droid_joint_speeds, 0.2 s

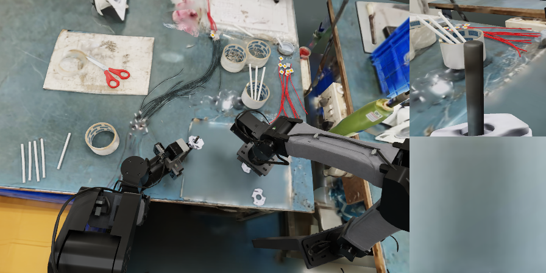R joints 33 109 71 -52 5 86, 286 -136 14, 4 -7 -100, -81 -59 1, 39. L joints -21 119 36 79 45 9, 356 44 91, 39 -92 -6, -92 -38 -12, 7. Camera 128 152 744, 35 -22 -91, -26 -96 13

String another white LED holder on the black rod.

[0.01, -0.03, 0.01, -0.04, 0.01, 0.01, 0.64, 0.00, 0.00, 0.00, 0.00, 0.00, 0.00, 1.00]
